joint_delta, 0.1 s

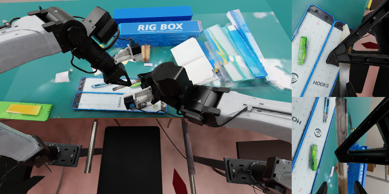R joints 61 105 70 3 11 -72, 283 47 155, 57 64 -52, 49 24 84, 39. L joints -36 106 92 -63 30 19, 268 97 158, -13 -53 -84, -83 -40 38, 10. Camera 55 1 551, 38 6 -92, 8 -100 -3

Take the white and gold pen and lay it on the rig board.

R502493495498503497501 L500501500496491505490
